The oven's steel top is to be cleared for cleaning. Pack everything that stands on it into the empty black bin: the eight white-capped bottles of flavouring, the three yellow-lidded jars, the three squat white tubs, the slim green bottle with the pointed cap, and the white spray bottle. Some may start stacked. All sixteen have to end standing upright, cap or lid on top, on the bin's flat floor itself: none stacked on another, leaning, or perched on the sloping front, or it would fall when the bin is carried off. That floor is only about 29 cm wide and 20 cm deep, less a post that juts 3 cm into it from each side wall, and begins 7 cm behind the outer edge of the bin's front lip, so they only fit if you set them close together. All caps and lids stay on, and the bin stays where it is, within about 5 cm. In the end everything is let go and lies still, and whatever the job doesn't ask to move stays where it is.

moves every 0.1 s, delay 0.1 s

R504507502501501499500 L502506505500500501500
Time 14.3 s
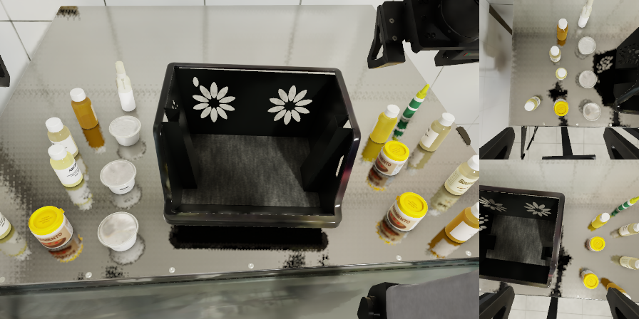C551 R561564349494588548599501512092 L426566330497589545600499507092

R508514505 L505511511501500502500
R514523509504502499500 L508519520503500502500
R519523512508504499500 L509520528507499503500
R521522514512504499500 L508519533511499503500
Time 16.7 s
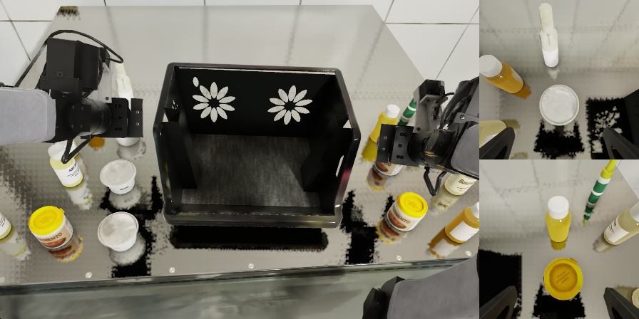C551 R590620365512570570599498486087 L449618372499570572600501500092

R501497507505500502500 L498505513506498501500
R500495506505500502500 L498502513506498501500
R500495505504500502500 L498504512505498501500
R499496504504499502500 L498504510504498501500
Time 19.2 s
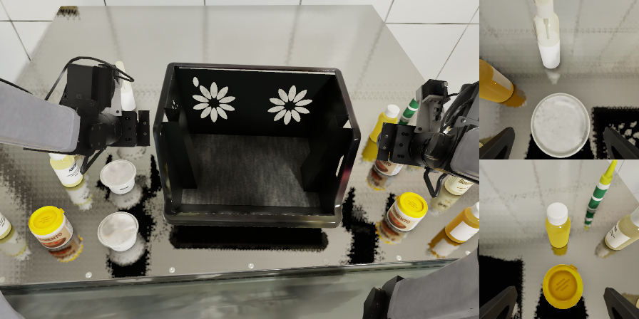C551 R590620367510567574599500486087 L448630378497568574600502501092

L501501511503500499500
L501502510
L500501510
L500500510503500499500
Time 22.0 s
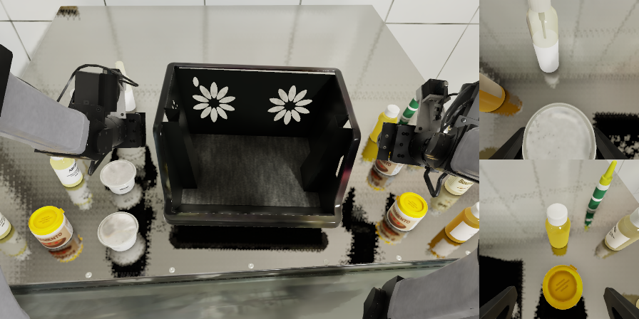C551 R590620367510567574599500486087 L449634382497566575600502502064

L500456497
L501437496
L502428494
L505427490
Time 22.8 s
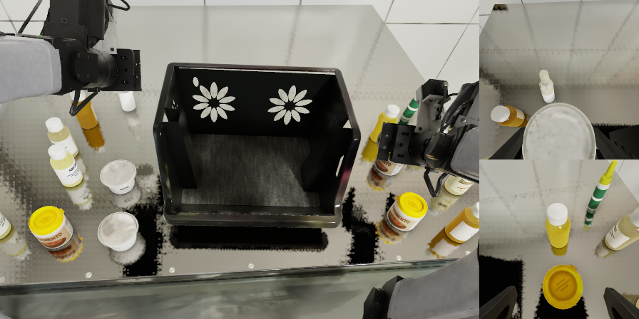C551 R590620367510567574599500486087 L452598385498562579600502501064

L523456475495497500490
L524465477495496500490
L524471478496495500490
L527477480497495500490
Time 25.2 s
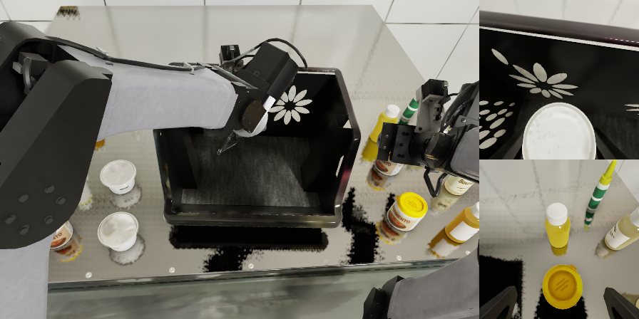C551 R590620367510567574599500486087 L504615374487566574599501516064

L494527500500498502490
L493526498499498503490
L491524497499498503490
L492520497499498503490
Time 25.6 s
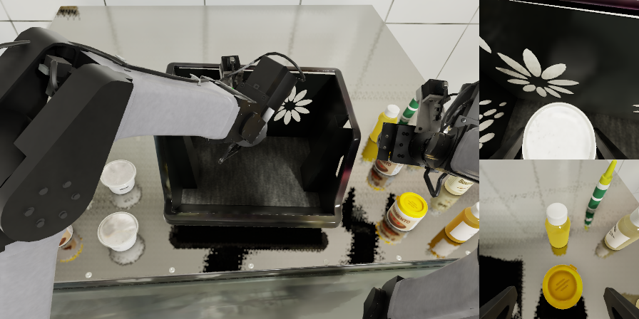C551 R590620367510567574599500486087 L504621375488566574599500517064

L491520497499498503490
L492519496499498503490
L491520495499498503490
L491520496498498503490
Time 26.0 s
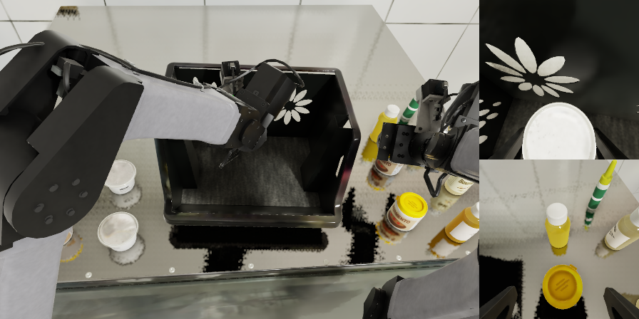C551 R590620367510567574599500486087 L505623376488565575599499517064

L490521496498498503490
L491518496498498504490
L490515495498498503490
L490512495498498503490
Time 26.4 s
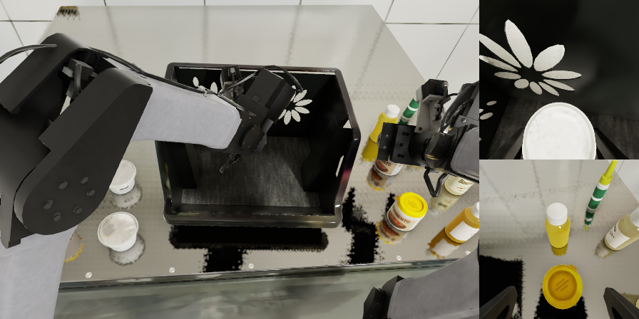C551 R590620367510567574599500486087 L505626376488565575599499517064

L490511495499498503490
L490511494498498504490
L489512494498498504490
L490510495498498503490
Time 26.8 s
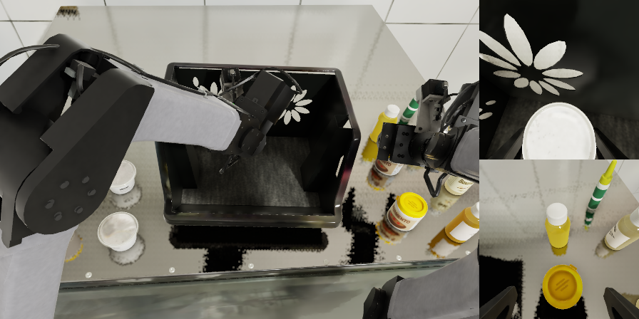C551 R590620367510567574599500486087 L505627376488565575599499517064

L492507497499498503490
L495503499
L497501500
hold
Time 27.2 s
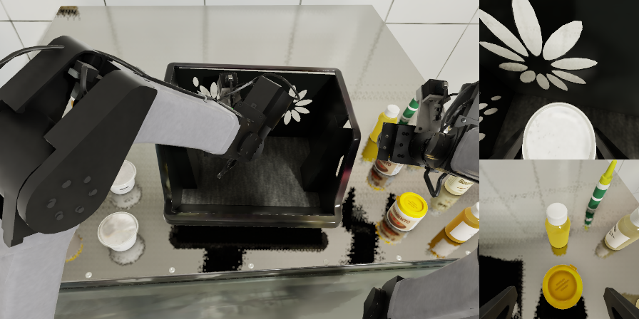C551 R590620367510567574599500486087 L503629375485565574598502518064

hold
hold
hold
R501506502 L500506503
R502511504501501499500 L500510507
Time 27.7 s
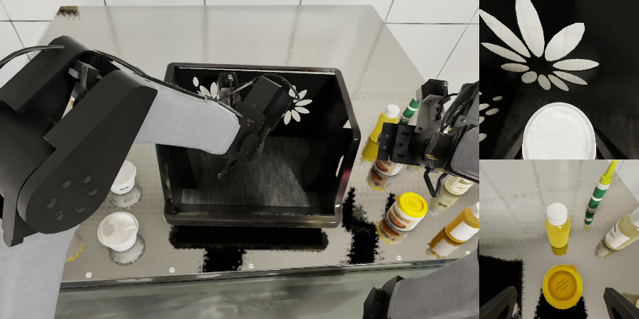C551 R590620367510567573599500486087 L503629375485565574598502519064

R503516506 L500512509
R503514507503500499500 L502507510
R502513506503500499500 L506500511502501497490
R500512504503500499500 L506500508501501497490
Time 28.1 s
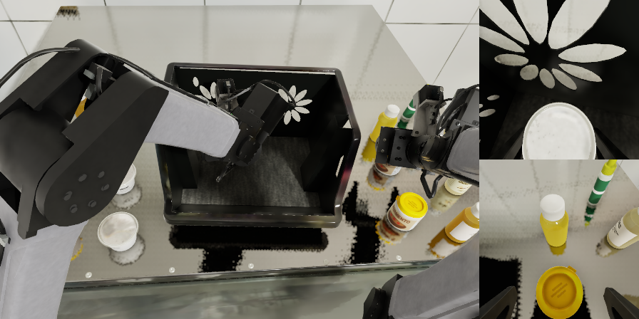C551 R591625368510568572599500486087 L501633376482566573598504520064

R499510503503500499500 L506500506
R498510502503500499500 L506500505
R498510502 L506500504
R498511502 L506500504
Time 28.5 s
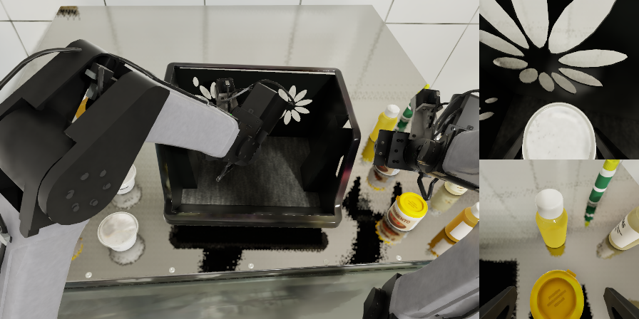C551 R592628369511568573599500485087 L501633377483565574598503521064

R497509501 L506500503
R497506500 L505500502
R496504499 L504500501
R496504499 L504500500
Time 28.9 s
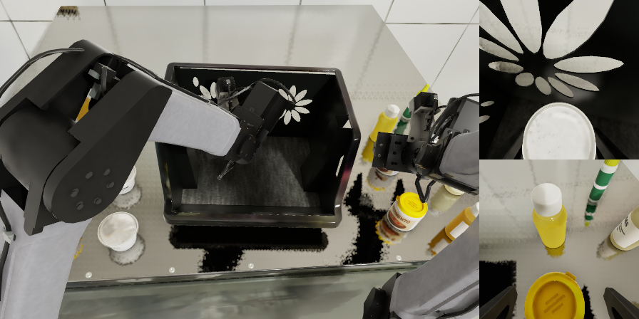C551 R592629370511567573599500485087 L502633378483565574598502521064

R496504498 L504500500
R496505497 L503500499
R497504498 L502500499
R498502500 L502500499
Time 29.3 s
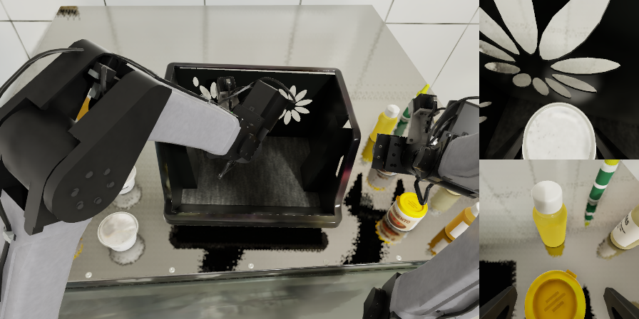C551 R592630369511567573599499485087 L502633378484565574598501520064

hold
hold
hold
hold
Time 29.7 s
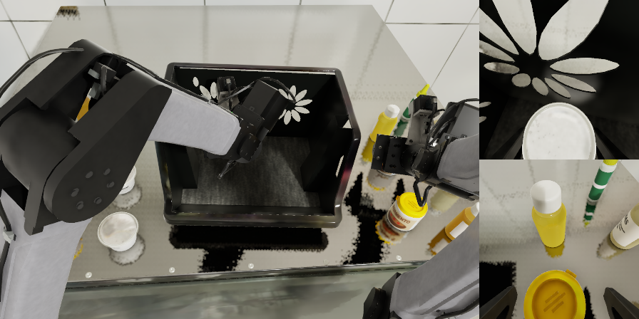C551 R592630370512566574599500485087 L502633378484566574598501520064

hold
hold
hold
hold
R500500499500500500460 L500500499500501501514
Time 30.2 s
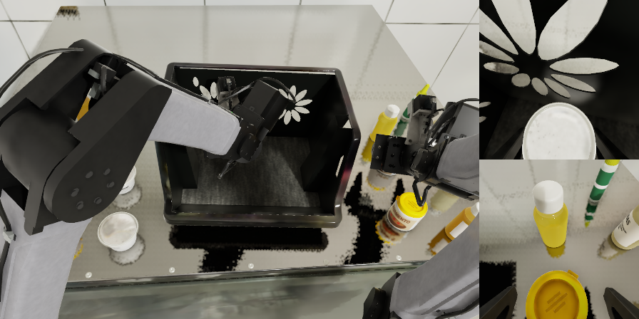C551 R592630370512566574599500485087 L502633378484566574598501520064

R500500499500500500460 L500500499500501501509
R500500499500500500460 L500500499500501501508
R500500500500500500460 L498499500
R500500500500500500460 L497498500
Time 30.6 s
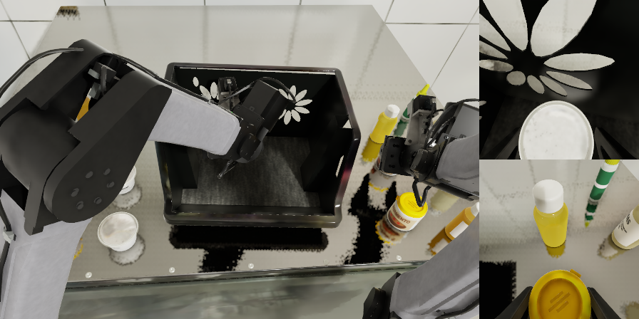C551 R592630370512566574599500485052 L503633378486567573598500518073

R500500500500500500460 L497498500
L497498500
R500492500 L497490497
R500483499 L498483494
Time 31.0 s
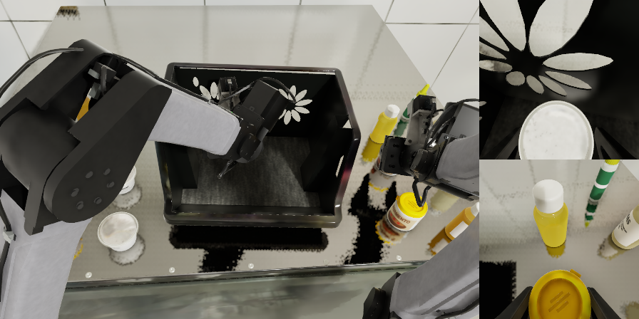C551 R592630370512566574599500485052 L503634378486567573598501518073

R499469500 L498468489
R498454500 L498453484
R495436505 L498432484502498500500
R491424508504501499490 L497419486503497499500
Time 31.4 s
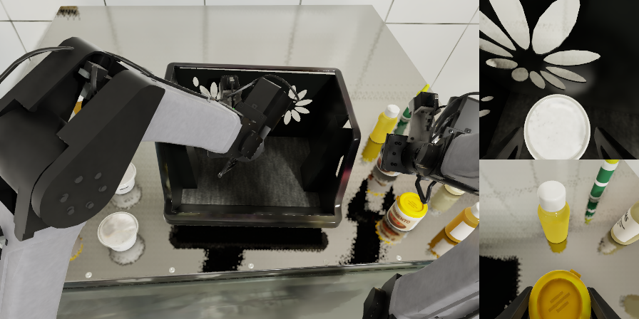C551 R591626368511568572599500485052 L504629375486568572599503516073

R483422506504501499490 L492414494502496499500
R478426502502502500490 L485416496501495500500
R474430499501503501490 L475427499499496501500
R472431498500505501490 L467437500497496502500
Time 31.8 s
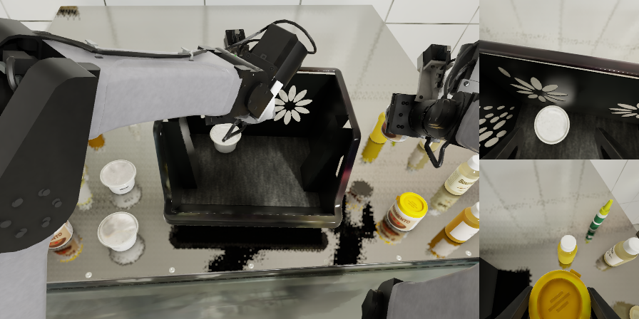C551 R585604372511564576599499486052 L506605375488565575599499516073

R474437497501505501490 L459453501496497502500
R477443495501506500490 L460463500496499502500
R483453493501506500490 L468472496496501501500
R482456493501506500490 L468473497496503500494
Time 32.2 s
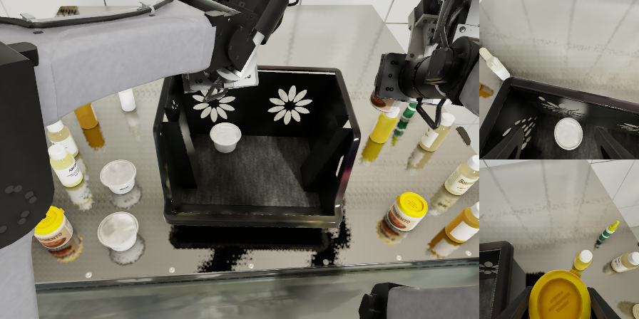C551 R574589374510565575599500486052 L495593378483566573598502520073

R480454494503506499490 L465471499497504499494
R474455496504505499490 L458472500498504498500
R471458497504505499490 L455473500499504497500
R470469497504506500490 L457480498498505497500
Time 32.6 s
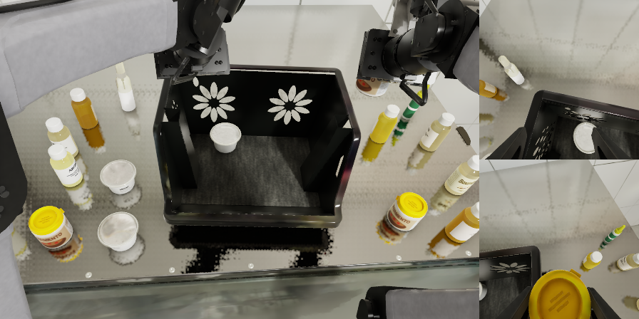C551 R564580374511565575599500486052 L483589380483568571598503520068

R470479498503507500490 L458490496497505498500
R471493499502508500490 L460498497496506499495
R473500501501509499490 L462501498497506498495
R476504502502509499490 L463500500498506497500
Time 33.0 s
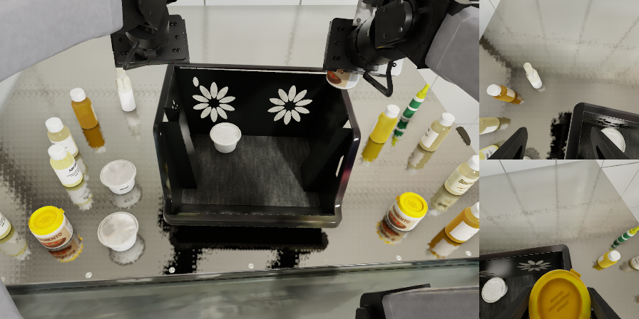C551 R550579374510566575599500486052 L468588381484572568598504519065

R478508503503509500490 L464498501500506497500
R481513504503509500490 L466497504502506496500
R482519505503508500490 L467499505503506496500
R484522508504508500490 L468501506503506496500
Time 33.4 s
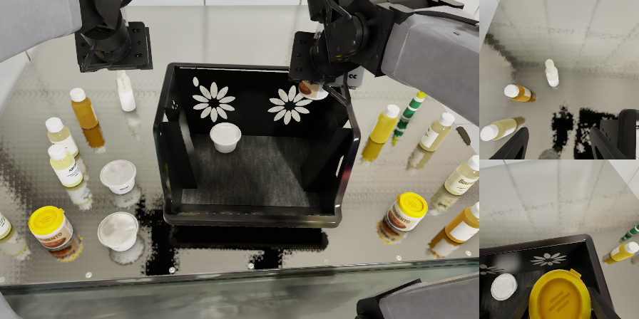C551 R540585373513568572599499484052 L453593382485576563598505518063

R486523509505507500490 L469502507503506497500
R489523511507507501490 L470504508503506497500
R490523512507506501490 L471509510503506497500
R493524513507505501490 L472516511502506497500
